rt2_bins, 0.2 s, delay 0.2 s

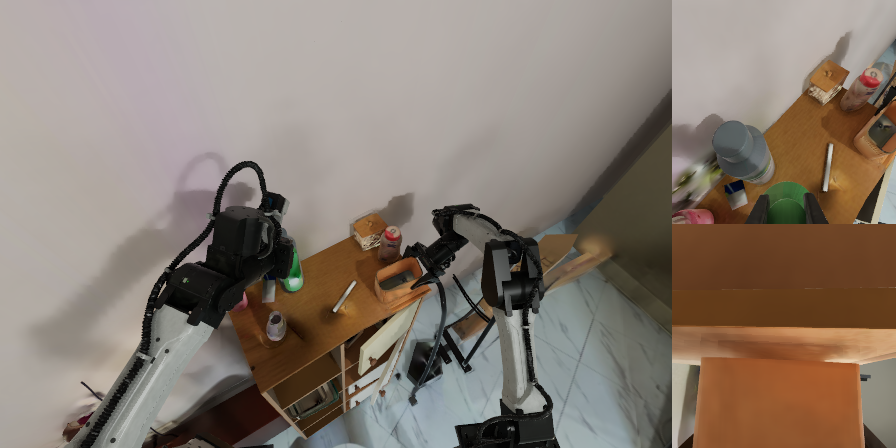R 407 -174 45, -24 74 -63, -94 -34 -4, 70. L 347 136 336, 73 -32 -60, -41 -91 0, 19. Camera -47 47 866, 63 -3 -78, -8 -100 -3

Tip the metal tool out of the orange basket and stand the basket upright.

0 128 128 128 129 127 128 179 130 106 132 129 127 117 255
